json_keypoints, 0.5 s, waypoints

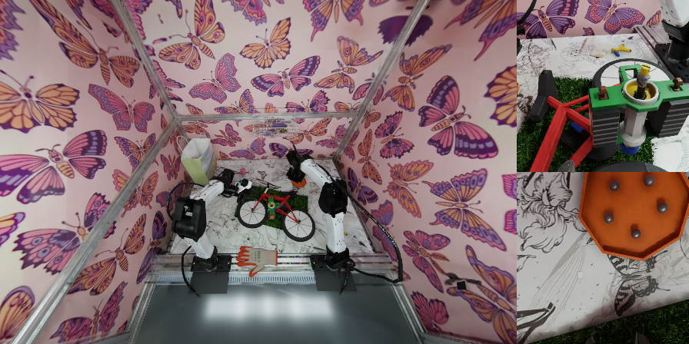R 455 -173 107, 21 -7 -97, -52 -85 -5, 23. L 285 79 199, -14 -96 -25, -99 15 0, 41. Camera -116 49 883, 64 1 -77, 0 -100 -2
{"right": {"points": [429.1, -164.5, 223.7, 465.9, -154.7, 107.8, 443.4, -191.5, 105.6]}, "left": {"points": [302.5, 194.1, 228.5, 255.3, 83.5, 199.1, 315.4, 74.5, 199.0]}}

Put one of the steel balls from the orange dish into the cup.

{"right": {"points": [448.3, -182.8, 194.4, 486.5, -187.0, 78.8, 458.7, -219.2, 78.6]}, "left": {"points": [302.7, 193.9, 229.1, 255.9, 83.4, 199.0, 315.1, 74.6, 198.8]}}
